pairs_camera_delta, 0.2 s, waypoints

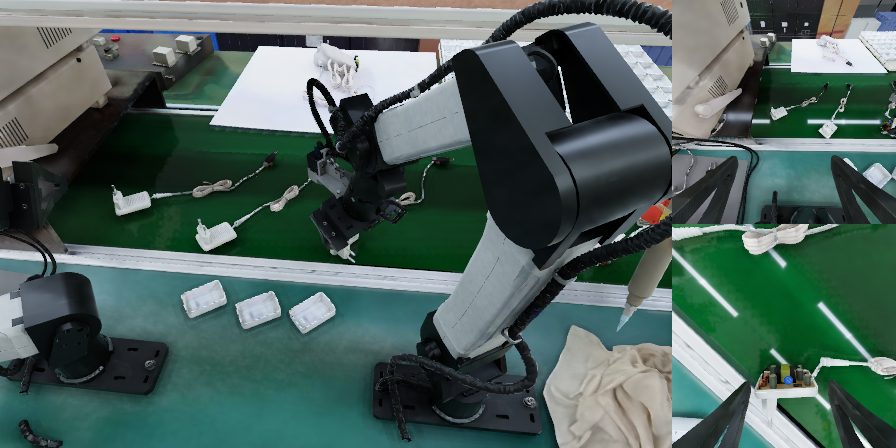R 18 10 703, -21 44 87, 77 -48 43, 77. L -367 -48 500, 9 -24 97, 100 6 -7, 94. Camera 554, -2 -69 -73

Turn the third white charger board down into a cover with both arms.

R: position x=-2 y=+5 z=+2 rotation rx=-0.3 ry=-0.7 rz=-1.4 grip=+1 | L: position x=+0 y=+0 z=+0 rotation rx=+0.0 ry=+0.0 rz=+0.0
